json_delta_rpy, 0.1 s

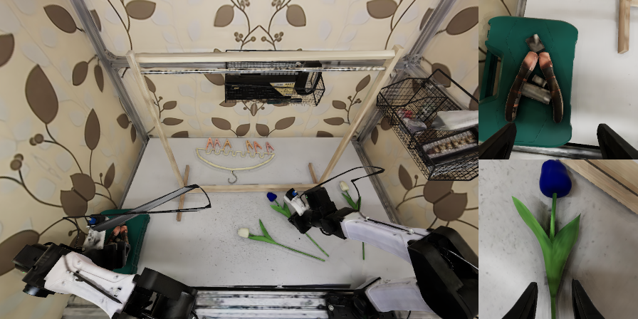R 285 -145 34, 42 33 -85, 61 -79 0, 35. L 129 451 141, 51 5 -86, 11 -99 1, 85. Camera -58 63 802, 64 1 -77, 1 -100 0

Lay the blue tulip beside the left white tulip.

{"right": {"position": {"x": -0.6, "y": -0.3, "z": -0.6}, "rotation": {"roll": -0.1, "pitch": 0.1, "yaw": 0.0}, "grip": 0.36}, "left": {"grip": 0.92}}
